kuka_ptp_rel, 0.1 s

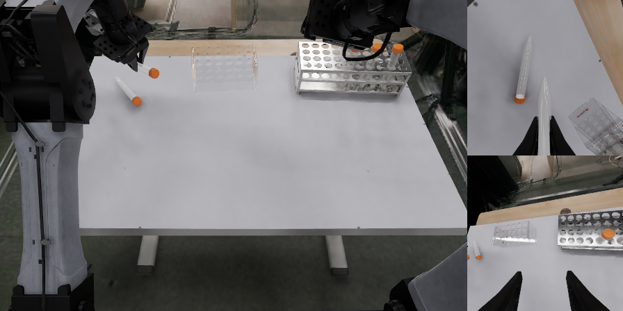R joints 8 93 79 -29 -6 16, 456 -145 218, 70 20 -68, 2 -96 -27, 55. L joints -1 141 136 -74 1 -53, 524 221 94, 21 -1 -98, 77 -61 18, 14. Camera -60 9 559, 59 0 -81, 0 -100 0

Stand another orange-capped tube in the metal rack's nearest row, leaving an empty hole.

R: PTP_REL {A1 1.59, A2 -1.66, A3 -2.46, A4 2.22, A5 0.00, A6 2.11}
R: GRIP(55.9)
L: PTP_REL {A1 -0.61, A2 -1.12, A3 -1.39, A4 0.61, A5 2.12, A6 -2.80}
L: GRIP(0.0)
